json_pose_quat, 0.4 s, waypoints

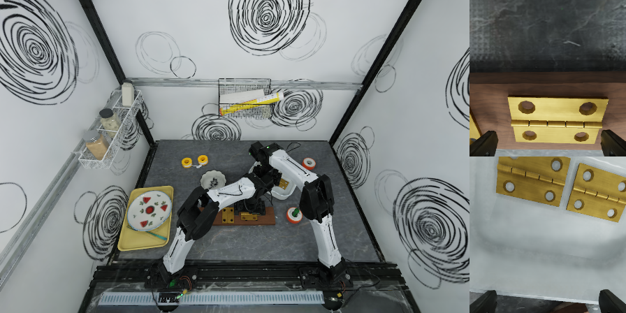R 394 -98 90, 9 -12 -99, -36 -93 8, 88. L 246 -5 52, -3 3 -100, 0 -100 -3, 89. Camera -122 74 900, 64 -2 -77, 0 -100 2
{"right": {"position": [0.394, -0.098, 0.090], "rotation": [0.049, 0.981, -0.179, 0.056], "gripper": 0.088}, "left": {"position": [0.246, -0.005, 0.052], "rotation": [0.014, -1.000, -0.001, 0.016], "gripper": 0.089}}

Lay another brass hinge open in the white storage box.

{"right": {"position": [0.387, -0.082, 0.109], "rotation": [0.021, 0.985, -0.157, 0.072], "gripper": 0.089}, "left": {"position": [0.250, 0.002, 0.077], "rotation": [0.004, -1.000, 0.004, -0.004], "gripper": 0.090}}
